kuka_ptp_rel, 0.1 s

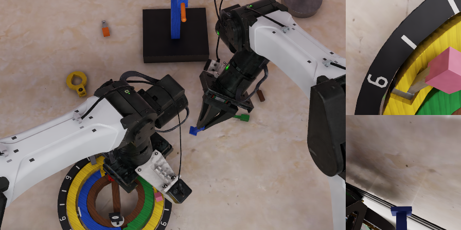R joints 24 130 103 -83 -40 18, 292 -62 92, -48 49 -73, -16 -86 -48, 7. L joints -48 105 74 -62 8 86, 198 55 75, -12 -6 -99, -72 69 5, 61. Camera -6 -1 845, 39 0 -92, 0 -100 0

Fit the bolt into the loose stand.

R: PTP_REL {A1 1.01, A2 0.62, A3 1.08, A4 -0.20, A5 1.29, A6 4.44}
R: GRIP(0.0)
L: PTP_REL {A1 -0.01, A2 -0.24, A3 -0.04, A4 -0.15, A5 0.05, A6 0.16}
L: GRIP(51.0)
